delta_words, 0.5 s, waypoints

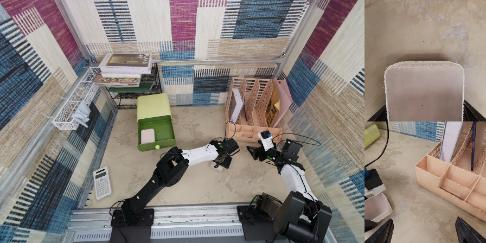R 376 732 437, -40 48 78, 89 1 45, 80. L 206 864 413, 20 94 28, 88 -4 -48, 80. Camera 880, -1 77 64, 100 2 0

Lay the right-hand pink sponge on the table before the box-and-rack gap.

R right 0 open 1 L left 19 up 68 near 5 tipaway 16 ccw 2 tipright 5 close 5
